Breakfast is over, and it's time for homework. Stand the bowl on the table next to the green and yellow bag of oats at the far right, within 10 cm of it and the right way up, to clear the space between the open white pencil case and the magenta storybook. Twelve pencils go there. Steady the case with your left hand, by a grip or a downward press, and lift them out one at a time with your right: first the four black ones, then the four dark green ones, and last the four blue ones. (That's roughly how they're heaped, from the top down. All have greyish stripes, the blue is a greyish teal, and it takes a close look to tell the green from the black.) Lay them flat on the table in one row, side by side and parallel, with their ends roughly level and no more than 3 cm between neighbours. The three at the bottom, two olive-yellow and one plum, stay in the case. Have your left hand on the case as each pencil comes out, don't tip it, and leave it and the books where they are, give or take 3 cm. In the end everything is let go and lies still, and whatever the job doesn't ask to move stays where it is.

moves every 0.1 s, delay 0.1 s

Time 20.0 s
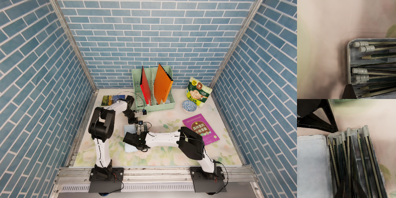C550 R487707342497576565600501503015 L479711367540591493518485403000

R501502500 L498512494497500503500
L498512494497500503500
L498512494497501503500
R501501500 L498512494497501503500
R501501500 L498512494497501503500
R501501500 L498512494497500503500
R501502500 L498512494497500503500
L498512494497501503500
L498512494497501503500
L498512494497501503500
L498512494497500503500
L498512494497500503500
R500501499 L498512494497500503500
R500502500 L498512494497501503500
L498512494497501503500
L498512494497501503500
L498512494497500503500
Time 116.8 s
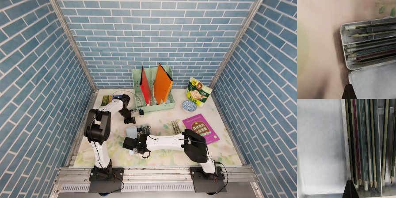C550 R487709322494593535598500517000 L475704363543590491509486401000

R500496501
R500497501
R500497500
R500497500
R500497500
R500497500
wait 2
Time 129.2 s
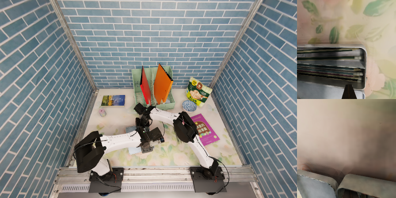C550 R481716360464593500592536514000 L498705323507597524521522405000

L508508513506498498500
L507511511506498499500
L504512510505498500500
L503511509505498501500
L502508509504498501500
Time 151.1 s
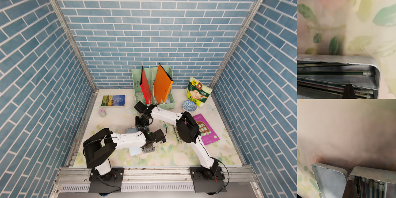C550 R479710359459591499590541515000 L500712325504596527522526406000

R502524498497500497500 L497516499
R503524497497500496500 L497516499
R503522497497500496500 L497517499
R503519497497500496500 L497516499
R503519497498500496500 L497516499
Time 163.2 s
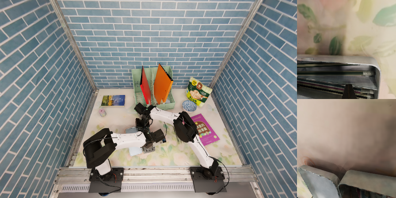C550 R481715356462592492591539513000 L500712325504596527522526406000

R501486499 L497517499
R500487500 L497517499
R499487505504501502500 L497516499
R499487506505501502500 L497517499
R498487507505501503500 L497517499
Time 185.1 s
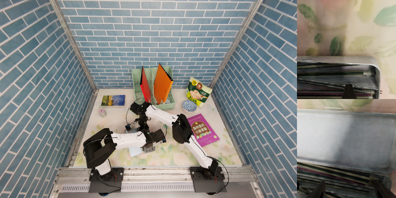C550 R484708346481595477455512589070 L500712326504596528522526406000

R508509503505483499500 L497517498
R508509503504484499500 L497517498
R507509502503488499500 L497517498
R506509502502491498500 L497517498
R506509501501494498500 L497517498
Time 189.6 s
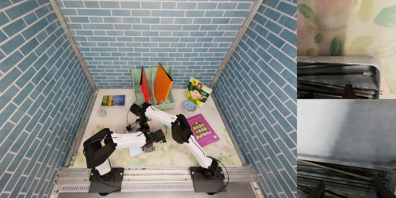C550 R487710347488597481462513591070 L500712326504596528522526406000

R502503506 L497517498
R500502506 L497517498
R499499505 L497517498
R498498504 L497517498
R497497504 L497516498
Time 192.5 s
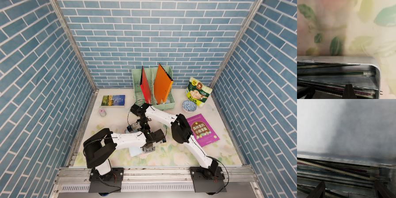C550 R489712348490598482463513592070 L500712326504596528522526406000

R497484508506500503500 L497517498
R496487508505500503500 L497517498
R495492508505500502500 L497517498
R496498506503500502500 L497517498
R496501505 L497517498
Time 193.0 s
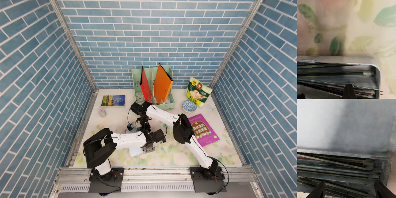C550 R489707349489598486462509592070 L500712326504596528522526406000

R496502504 L497517498
R496502503 L497517498
R497502502 L497517498
R498502501 L497517498
R498502501 L497517498
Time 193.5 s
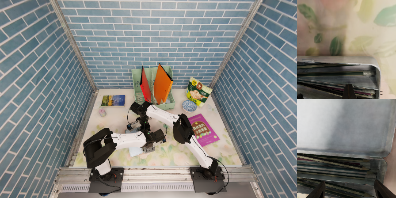C550 R488707350487598487462508592070 L500712326504596528522526406000

R499501500 L497517498
L497517498
R501502499 L497517498
R501503499 L497517498
R501503499 L497517498
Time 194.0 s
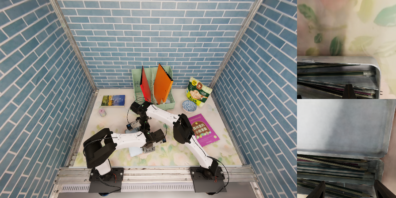C550 R487707350487598487462507592070 L500712326504596528522526406000

R501503498 L497517498
R501503498 L497517498
R501499500501506499489 L498513498498500501500
R501496501502512499489 L499509499
R502493503503517500482 L500506499499500500500
R501488504504520501488 L500502500500500500500
R499481506505521502482 L502498500501500499500
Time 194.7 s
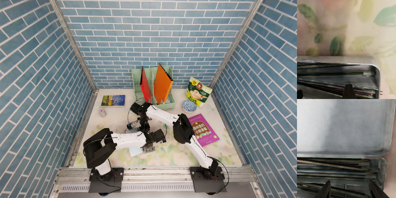C550 R489709350488599489473508596049 L500712326504596528522526406000

R496478507506522503488 L503494501501500497500
R497480506506522503482 L504488502502500495500
R499483504506523502488 L505483502503500493500
R499483505506523502482 L506477503504500492500
R498482506506523502488 L508472504505500490500
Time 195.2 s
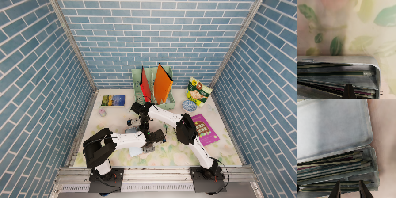C550 R489704352486599497497503600021 L500711326505596528522527406000

R498484506505518503493 L508474503505500491500
R499488504504512502500 L506480503504500493500
R500491502503507502500 L505485502503500495500
R499492502503504502500 L504487502502500495500
R499492501503503502500 L504487502502500495500
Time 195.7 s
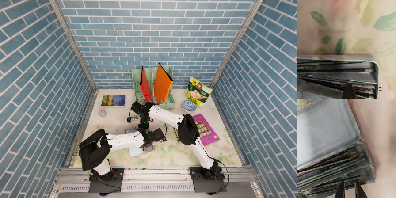C550 R489703353485599501510500600015 L501708326508595530523528407000

R498490502503503502500 L504487502502500495500
R498490502502502502500 L504488501502500496500
R498493501 L503492501501500497500
R499497501 L502497500
L502499500
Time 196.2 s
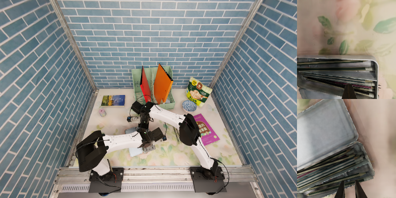C550 R489700353484599504512498599015 L502705327512594532524529407000

L502499500
hold
hold
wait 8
R503500501500506500500 L486497498498500499500
R506500503499513501500 L472494496496499498500
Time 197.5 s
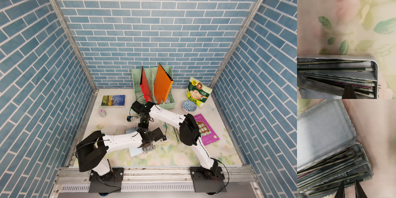C550 R488700353483599504513498599015 L502705327512594532524528407000

R507500503499514501500 L467494495496499498500
R510500504499518501500 L458499491494500501500
R511501505499520501500 L454503487492502502500
R511502506499518500500 L459507486491502504500
R511502507499519501500 L457505485491502503500
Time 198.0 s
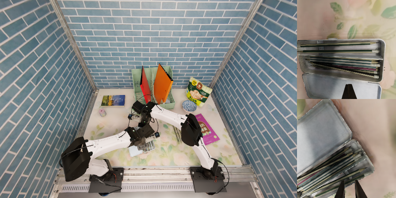C550 R490699353483598506530499595015 L489699327517594530532523408000

R512502507499521501500 L457505484490503502500
R511502505499519501500 L459507484491503503500
R511501506499521501500 L458506486490504503500
R512501505499522501500 L457507487489505502500
R511503504499518500500 L464509488489504502500
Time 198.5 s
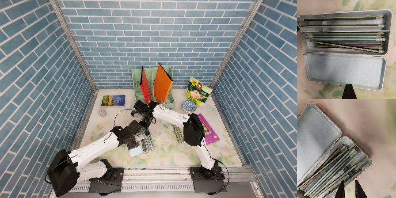C550 R492698354482598508550502587015 L475697327519595525535517408000

R512503502502520502500 L466510493489506499500
R512503500504522503500 L468510499489509495500
R511502500504518503500 L474510500491507495500
R507499501505520505500 L479510505491509493500
R505500500507522506500 L486509510490512491500
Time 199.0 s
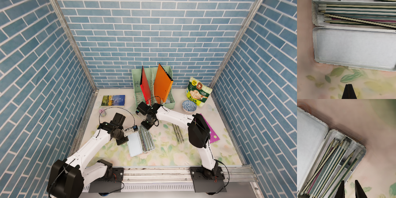C550 R497697353482597515570502572015 L461698332524595517538507408000

R505503498505518504500 L488508510491509492500
R504502496506519504500 L493503517493509492500
R504502497507522505500 L498501520494510492500
R507504493509522505500 L498503529492507492500
R505502491511520506500 L497504532491505492500
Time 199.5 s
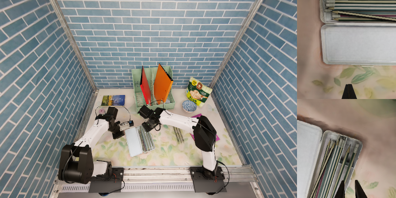C550 R499698349482595524582501557015 L456699343531595510535499406000

R502501492514519507500 L503505527490505492500
R501501493515518507500 L507505524489505492500
R500501494515519507500 L516506516490504493500
R500502495515519507500 L522507511492503495500
R499502496516519507500 L530508504493502496500
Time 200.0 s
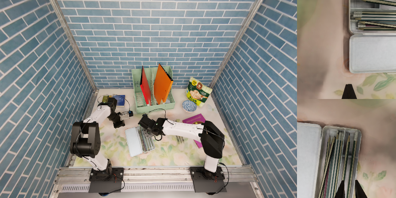C550 R499698342481590540591500542015 L457700357536593504533492406000

R499503496516519507500 L536509503493502497500
R493504498514517507500 L538510505494501497500
R489504500512514508500 L536511506495499497500
R492504504509511506500 L525509503495498497500
R491511504508509504500 L522509502497498497500
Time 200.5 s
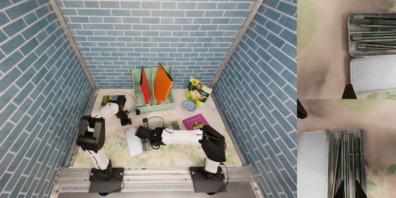C550 R495697338479582554596505529015 L470702361537593501530490405000

R491516503507508503500 L520509502498499497500
R489519501506507502500 L522510502498500497500
R493517502505505501500 L517510500497500498500
R494515504505505501500 L514510500497500498500
R494512505505505501500 L512508500
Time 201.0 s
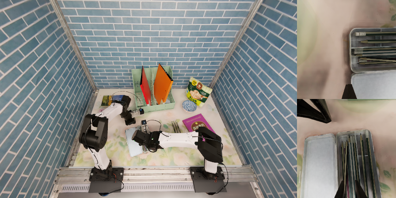C550 R491699337478578559597509525015 L475703363538592504531491405000

R493514503505505500500 L513509499498501498500
R492514502504505500500 L513509499
R491512503505505501500 L513510498498501498500
R491510504505505501500 L512511498
R494510505505504500500 L510510497
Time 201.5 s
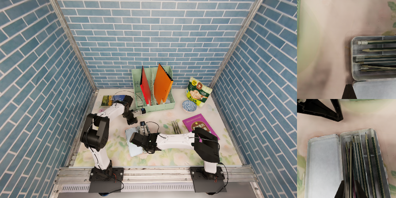C550 R488700336478576561597510523015 L479703364539592506531493405000

R497510505504503500500 L507510496497500499500
R500510505503503499500 L505509495497501499500
R501510505503503499500 L504509494496501500500
R502510505503503498500 L503510493496501500500
R502510505503503498500 L503510492496501500500
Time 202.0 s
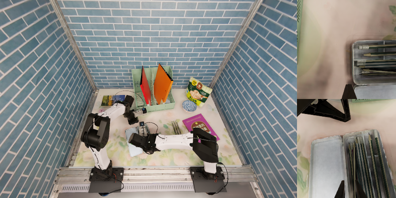C550 R486700337477575562597512522015 L480703365540592507531493405000

R502510504502502498500 L502509493496501500500
R501507502 L501507494496501500500
R501503501 L500506494497501500500
L500503496
R501502500 L500501497
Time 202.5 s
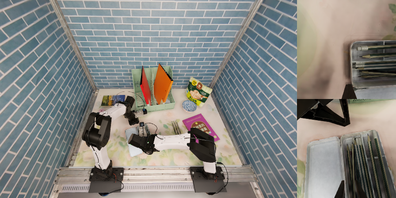C550 R486702338479574564597510520015 L481705364540592504531491405000

R502502499 L500500498
R502502499
R502502499
R502502499
R502502499
R502502499
R501502499
hold
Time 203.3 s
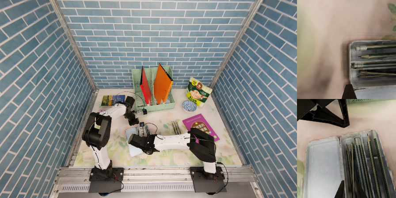C550 R487703338480574564597510520015 L481705364540592504531490405000

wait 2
R500503500 L500503499499500500500
R500505500499500501500 L499505498498500500500
R500507500 L499508497497500501500
R499508500499500502500 L499510497496500501500
R497507501499500503500 L499512497496500501500
R496506501498501504500 L499512497496500501500
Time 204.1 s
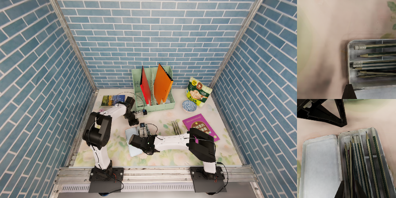C550 R488705337480574564598509520015 L480708362539592501531488406000

R496506501498501504495 L499511497496500501500
R496506500498500505495 L499510498496500501500
R497507500498500504500 L499510498497500501500
R496507501498500504500 L499508498497500501500
R495505502498501505500 L499507499
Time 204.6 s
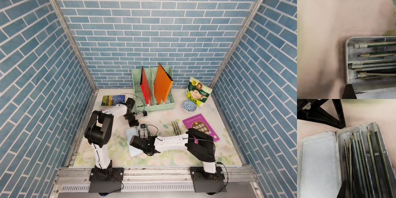C550 R487708337478574563597512520010 L480710362538592498531485406000

R496506503498501505500 L499508499497500501500
R497505503498501504500 L499508498497499501500
R497503503498501503500 L499508498497499501500
R497501502499500503500 L499509497496499501500
R497500502 L499511496496499501500
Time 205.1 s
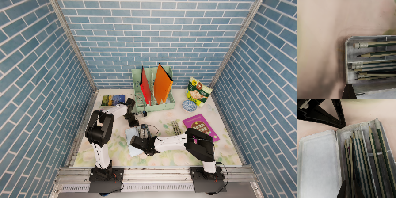C550 R487709337477575563597514519010 L480711361538592497531484406000

R497500502 L499510496496499501500
R497499502 L499510497496499501500
R498499502 L499510496496499501500
R498499501 L499510496496499501500
L499510496496499501500
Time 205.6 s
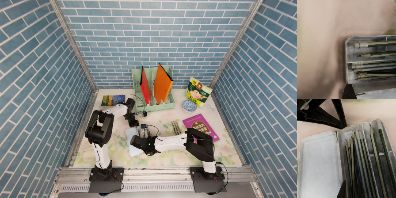C550 R487709338476574562597516519010 L480711361538592497531484406000

L499510496496500501500
L499510497496500501500
L499510497496500501500
L499510496497500501500
L499510496497500502500
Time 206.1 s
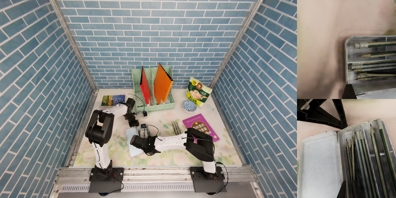C550 R486709337475575562597516519010 L480711361538592496531484406000

L499510496497500502500
L499510496497500501500
L499510496497500502500
R501504500499500499500 L499510497497500502500
R502507500499500498500 L499510496497500502500
R503510500499500497500 L498510496497500502500
R503511500499500497500 L498510497497500502500
R503511500499500497500 L499510496497500502500
R503510500499501497500 L499510496497500501500
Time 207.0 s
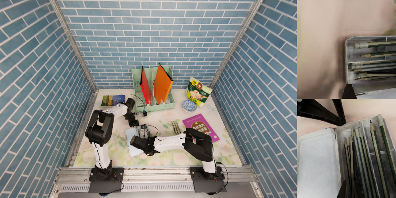C550 R487712337477576561597514519010 L480711361538592496531484406000

R503510500499501497500 L499510496497500502500
R503507500 L499510496497500502500
R502505499 L499510496497500502500
R501504499 L498510497497500502500
R501504499 L499510496497500502500
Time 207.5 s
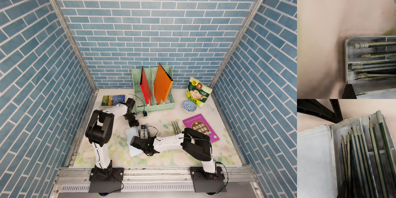C550 R488713338479576561598512518010 L480711361538592496531483406000

R501504499 L499510496497500502500
R501503499 L498510496497500502500
R500502498 L498510497497500502500
L499510496497500502500
L499510496497500502500
L498510496497500502500
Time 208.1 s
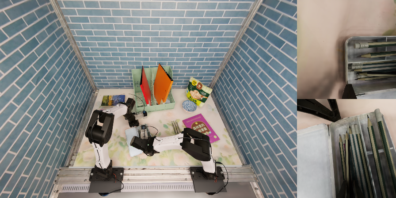C550 R488714338480576561598511518010 L480711361538592496531483406000

L498510496497500502500
L499510496497500502500
L499510496497500502500
R499500500500499500490 L498510496497500502500
R499500500500499500490 L498510496497500502500
L498510496497500502500
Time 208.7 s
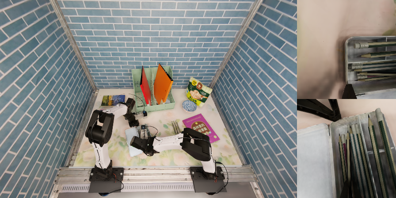C550 R488714337480577561598512518005 L480711361538592496531483406000

L498510497497500502500
L498510496497500502500
R498494501 L498510497497500502500
R496488503500500501496 L498510496497500502500
R497482503 L498510496497500502500
R498478503 L498510496497500502500
R504470503 L498510497497500502500
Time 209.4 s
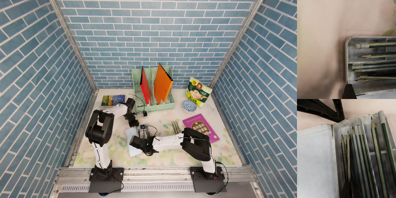C550 R487713337480578560598511518005 L480711361538592496531483406000

R508460504 L498510497497500502500
R522461508503500501496 L498510497497500502500
R533466511503500500496 L498510497497500502500
R540478513503501499496 L498510497497500502500
R545489513503501497496 L498510497497500502500
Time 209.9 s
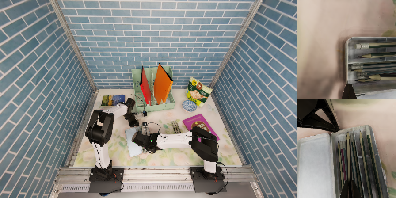C550 R496705340482578560598510517005 L480711361539592496531483406000

R545492512503500497496 L498510497497500502500
R545490513504499499496 L498510497497500502500
R529486511504499501496 L498510497498500502500
R527485512505499502496 L498510497498500502500
R528487512505499502496 L497510497498500502500
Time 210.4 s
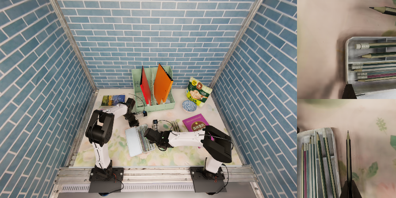C550 R512706343485579559598505517005 L480711361539592496531483406000

R539489513504499500496 L498510497498500502500
R543488516505500500496 L498510497498500502500
R541487516505499500496 L498510497498500502500
R540489514505499500496 L497510497497500502500
R540492514505498500496 L498510497498500502500
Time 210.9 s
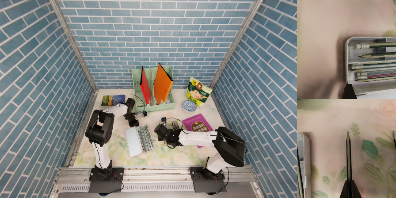C550 R530706348489579560599502515005 L480711361539592496531483406000

R540494514505498500496 L498510497498500502500
R539495513505498499496 L498510497498500502500
R530501512505497500496 L498510497498500502500
R521506510505497501496 L498510497498500502500
R514509508505497501496 L497510497497500502500
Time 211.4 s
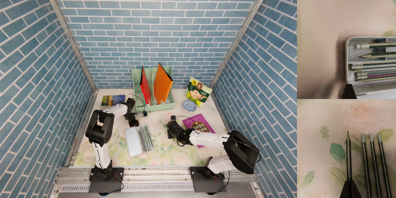C550 R544709351491579560599500514005 L480711361539592496531483406000

R507504507505497502496 L498510497497500502500
R502503507505498502496 L498510497498500502500
R500505506505499502496 L498510497498500502500
R501507504504499501496 L498510497498500502500
R503507504504500501496 L498510497498500502500
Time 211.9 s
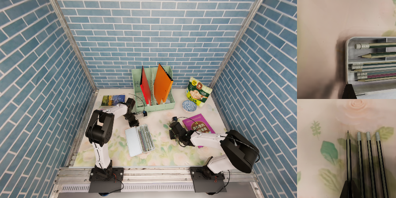C550 R546714351490579561599500517005 L480711361539592496531483406000

R502504505504500502496 L497510497497500502500
R502503505504501502496 L498510497497500502500
R501503504504500501496 L498510497498500502500
R501503504504500501496 L498510497498500502500
R502502503504500501496 L498510497498500502500
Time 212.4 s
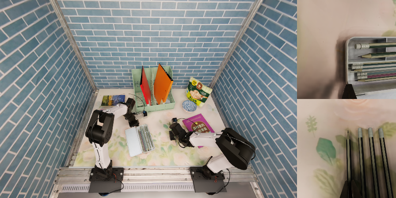C550 R546716352489578561598500517005 L480711361539592496531483406000

R502499503504501501496 L497510497498500502500
R503499502 L498510497498500502500
R503498502 L498510497498500502500
R503498501 L497510497497500502500
R504498501 L497510497497500502500
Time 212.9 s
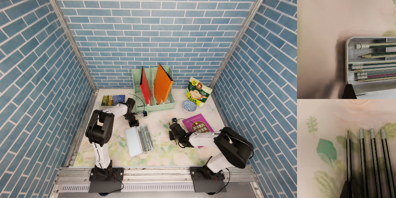C550 R546717352488577562598501517005 L480711361539592496531483406000

R504498501 L498510497498500502500
R503498501 L498510497498500502500
R503498501 L498510497498500502500
R503498501 L498510497498500502500
R502498501 L498510497498500502500
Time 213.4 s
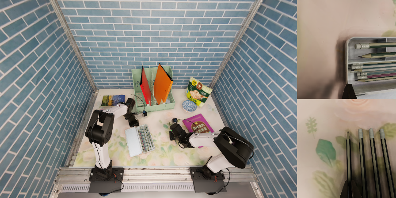C550 R546717352488577563599501517005 L480711361539592496531483406000

R502498501 L497510497497500502500
L498510497498500502500
L498510497498500502500
L498510497498500502500
L497510497498500502500
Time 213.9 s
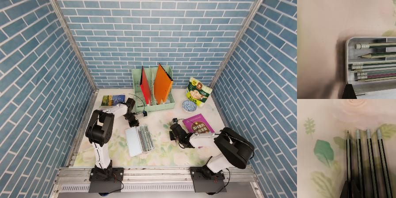C550 R547716353489576564599500516005 L480711361539592496531483406000

L498510497498500502500
L498510497498500502500
R499500500499499500514 L497510497497500502500
R499500500499499500506 L497510497498500502500
L498510497498500502500
R497499500 L498510497498500502500
R497499500 L497510497498500502500
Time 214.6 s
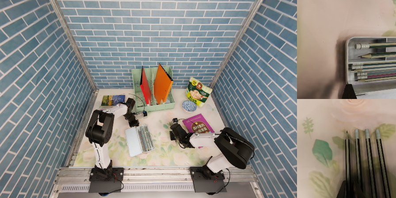C550 R547717353490577563599499516011 L480711361539592496531483406000

R497499500 L497510497498500502500
R497498501 L498510497498500502500
R496489503501500502500 L498510497498500502500
R494480505 L497510497498500502500
R493468505 L498510497497500502500
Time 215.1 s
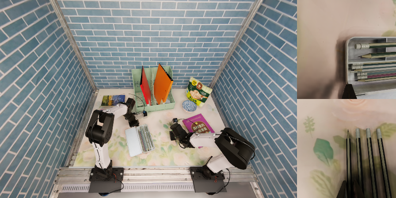C550 R546713353488576564599501517011 L480711361539592496531483406000

R494462502 L498510497497500502500
R484473496499499499500 L497510497498500502500
R474487491497498498500 L497510497498500502500
R465499488496497497500 L498510497498500502500
R464506489496499497500 L498510497498500502500
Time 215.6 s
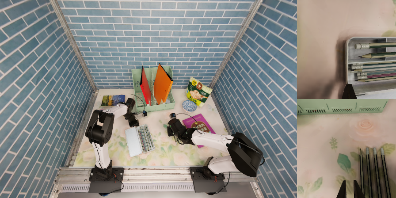C550 R534701353482575564597504523011 L480711361539592496531483406000

R463508492497500497500 L498510497498500502500
R462508494498500498500 L497510497498500502500
R474507497 L498510497498500502500
R475507497500502499500 L498510497498500502500
R471507496500502499500 L498510497498500502500
